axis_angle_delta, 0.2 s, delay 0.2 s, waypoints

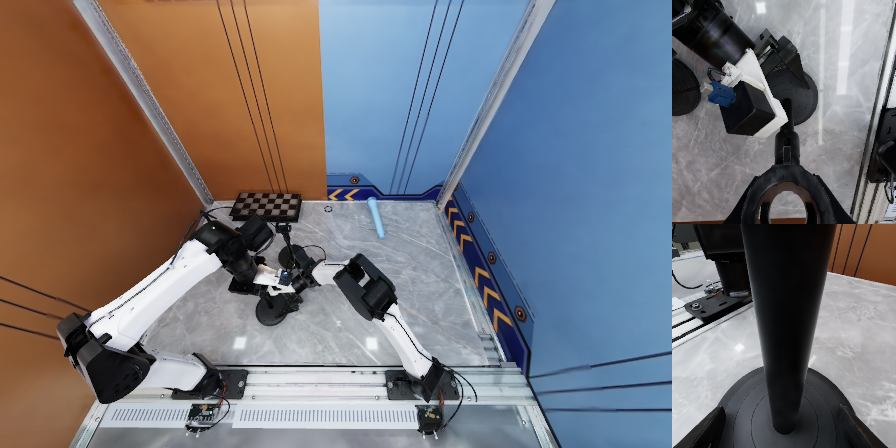R 221 158 29, -56 77 -29, 80 59 1, 79. L 217 169 190, 2 -2 -100, -99 10 -3, 37. Camera -56 -62 796, 64 0 -77, 0 -100 0

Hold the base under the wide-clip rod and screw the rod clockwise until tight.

right position: 0.2 -0.3 -1.5; rotation: -0.88 -0.16 -0.44 3.2; gripper: 7.8
left position: -0.2 0.2 -0.2; rotation: 0.72 0.67 -0.18 1.5; gripper: 3.7
